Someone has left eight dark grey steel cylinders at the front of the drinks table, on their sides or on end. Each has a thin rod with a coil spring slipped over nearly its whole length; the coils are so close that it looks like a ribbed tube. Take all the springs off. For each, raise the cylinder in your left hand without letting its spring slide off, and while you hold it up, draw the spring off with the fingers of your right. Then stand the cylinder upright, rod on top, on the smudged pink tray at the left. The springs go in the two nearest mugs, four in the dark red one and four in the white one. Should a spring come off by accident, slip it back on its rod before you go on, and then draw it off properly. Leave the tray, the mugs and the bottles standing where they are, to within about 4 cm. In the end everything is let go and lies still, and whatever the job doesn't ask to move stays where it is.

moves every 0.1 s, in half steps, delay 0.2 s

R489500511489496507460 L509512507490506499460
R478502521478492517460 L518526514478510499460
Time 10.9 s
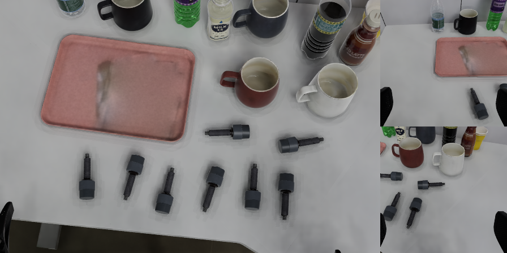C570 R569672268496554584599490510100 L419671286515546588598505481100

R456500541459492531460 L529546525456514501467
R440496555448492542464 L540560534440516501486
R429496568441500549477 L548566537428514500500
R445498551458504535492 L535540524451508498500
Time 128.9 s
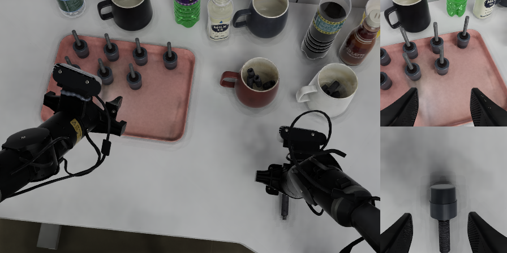C570 R550723306499599513600502490050 L460695339530567568590503457049

R504514496
R504510496
R502506498
hold
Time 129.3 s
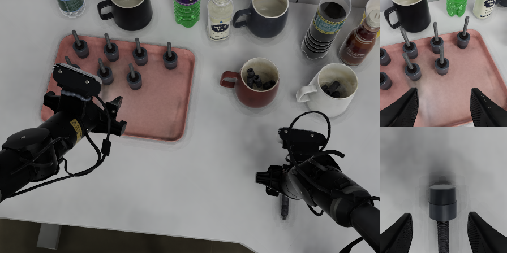C570 R551724305500599513600501492050 L460695339530567568590503457049

hold
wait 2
R500512500
R502524502
R502536502
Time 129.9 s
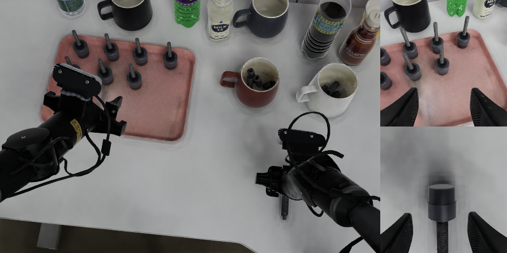C570 R551725305500599513600501492050 L460695339530567568590503457049

R502540504
R500538504500500500500
R500534504
R502520504500500502468
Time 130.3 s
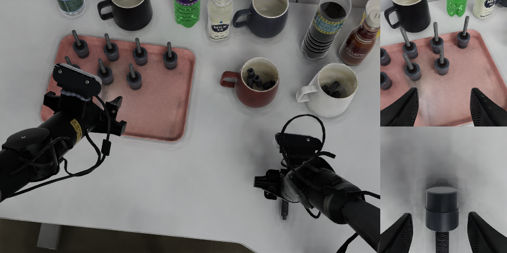C570 R550731305500599512600501493050 L460695339530567568590503457049

R502508504500502502468
R502502502500502500482
R502500502500502500487
R502500502500502500487
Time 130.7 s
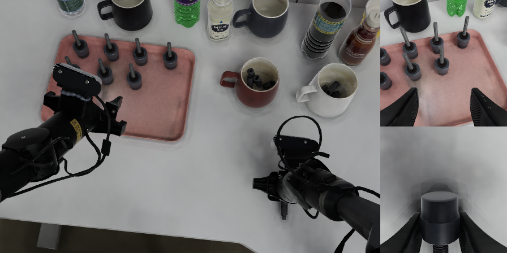C570 R550734306500599512600501494032 L460695339530567568590503457049

R502500502500502500487
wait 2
R502484502500496500490
R502468502500492500490
R500470502500468500490
R496472504500446500490
R493478509502430502490
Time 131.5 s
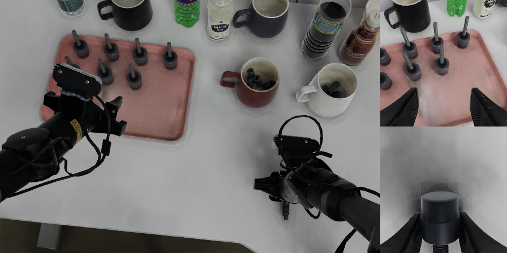C570 R551732305500599510600500499032 L460695339530567568590503457049

R491482511504424502490
R491482513506430501490
R490482515508438503490
R490490515508460503490
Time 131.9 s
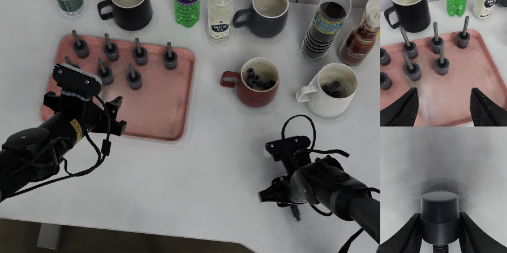C570 R551732305496600507593501538032 L460695339530567568590503457049

R490498515508476503490
R492506515508490503490
R493514513506496503490
R495510509
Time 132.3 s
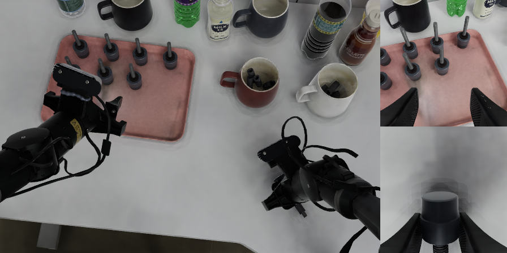C570 R549732306494599508584501554032 L460695339530567568590503457049

R496502504
R496498502502500502521
R496498502500500502521
R498498502500500502514
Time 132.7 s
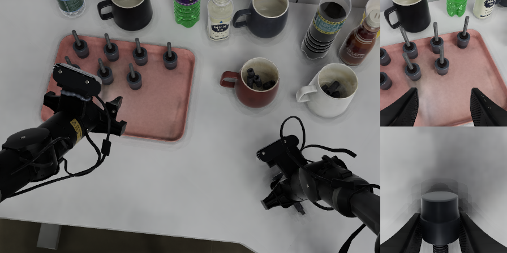C570 R549734307493599509584501555037 L460695339530567568590503457049

hold
hold
hold
R500470498
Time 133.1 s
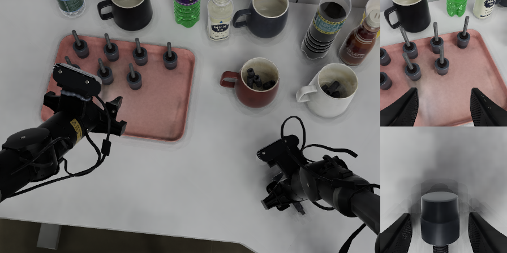C570 R549734307492599509584501555051 L460695339530567568590503457049

R502444496
R502428496
R504424496
R502448498
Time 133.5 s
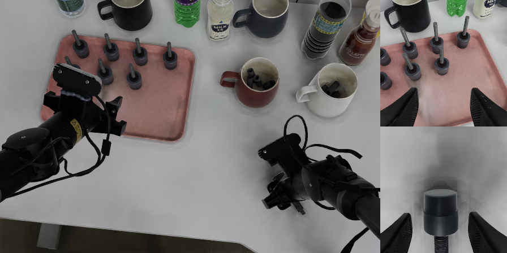C570 R549728307492599510584501555051 L460695339530567568590503457049

R502470498
R502486500
R500490502
R500490504
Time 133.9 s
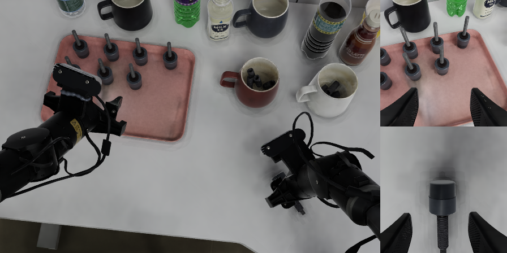C570 R549722306492599509584502555051 L460695339530567568590503457049

R500490504
R500492504
R500496502
hold
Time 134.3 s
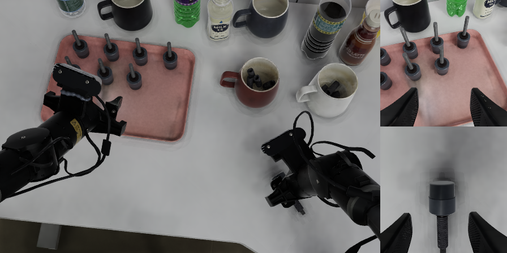C570 R549721307492599509584502555051 L460695339530567568590503457049

hold
hold
R498488514504512502478 L515504492501510510493
R495476531509522505478 L533508486500520518493
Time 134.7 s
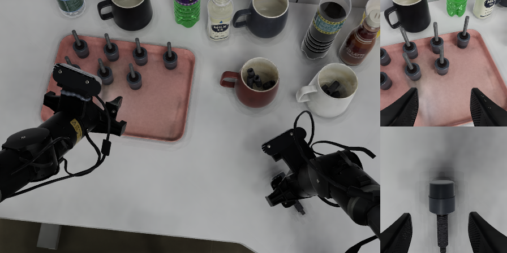C570 R549721306492599509584502554051 L460695339530567568590503457049

R492454555514542515489 L562514475502536534500
R488440574516556520500 L583518468503546542500
R488428586517568526500 L600518462503556548500
R486424592516574530500 L608518457504560550500
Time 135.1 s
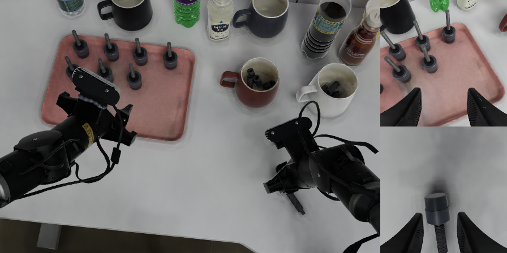C570 R549715314490598518592503538030 L470697335532571563579516441043

R487424594514576535500 L616518455504564550500
R487426594512576537500 L621518450502564550500
R485430594509574541500 L627520447501566548500
R485432594509572543500 L628520443499568546500
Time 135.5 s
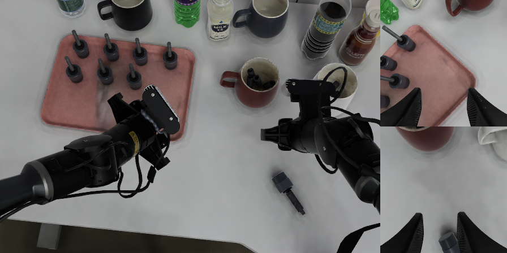C570 R548701329484592535598518498030 L490701328532579552545536418043

R486434590507566543500 L632522441499570542500
R486438588507562543500 L634522440497572541500
R490454568504548536500 L632524441494574535500
R492470551501536528500 L628526441492576533500
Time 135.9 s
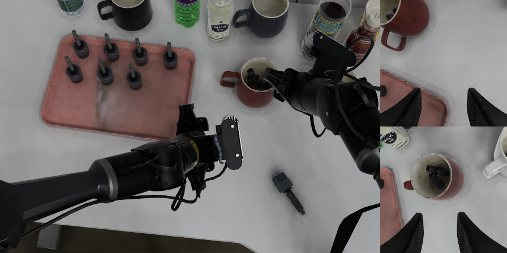C570 R546689344479585548584541464030 L513704319530587539499541409043

R495490527498520516500 L618530442491578527500
R495502513497510508500 L612532445489580523500
R496510504 L595536451486582518500
R498510502 L582536456485584514500
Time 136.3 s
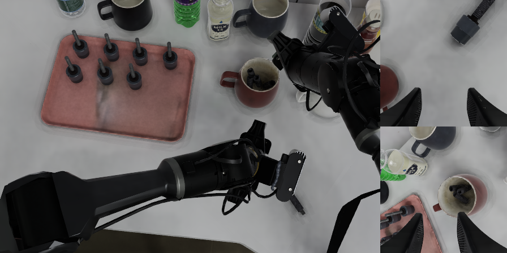C570 R545684350478582553572550453030 L535710310528593522454533418043

R496510502 L556540465483580508500
R496510502 L538540478482576504500
R498508502 L519544492486552502500
R498504502 L510546499490530501500
